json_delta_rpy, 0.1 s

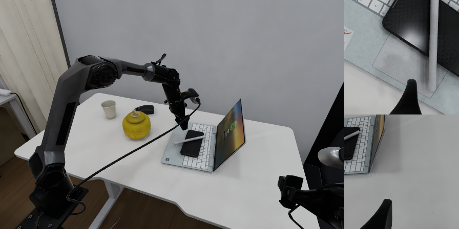R 96 -289 294, 79 12 -60, 7 -99 -10, 100. L 416 63 139, 14 -21 -97, -81 -58 1, 67. Camera -189 -102 620, 77 27 -58, 33 -95 0

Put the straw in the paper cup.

{"left": {"position": {"x": -2.4, "y": 1.9, "z": -15.3}, "rotation": {"roll": 0.0, "pitch": 0.0, "yaw": -0.4}, "grip": 0.43}}
